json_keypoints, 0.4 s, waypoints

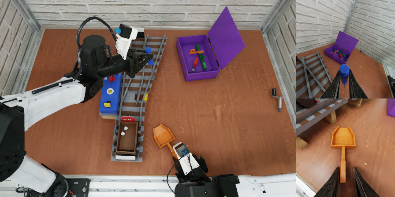R 106 -106 17, 67 36 -65, 52 -85 6, 33. L 400 9 215, 48 -86 -18, -79 -51 33, 17. Camera -6 6 716, 44 0 -90, 1 -100 0
{"right": {"points": [25.6, -149.1, 95.1, 91.7, -83.2, 15.2, 119.5, -128.5, 18.6]}, "left": {"points": [342.8, 112.5, 237.4, 385.3, -0.2, 221.5, 414.5, 18.6, 209.2]}}

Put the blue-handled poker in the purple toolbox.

{"right": {"points": [63.8, -138.8, 168.0, 136.8, -62.0, 105.5, 165.3, -107.8, 105.9]}, "left": {"points": [343.0, 112.5, 237.5, 392.0, 4.1, 218.8, 407.9, 14.3, 212.2]}}
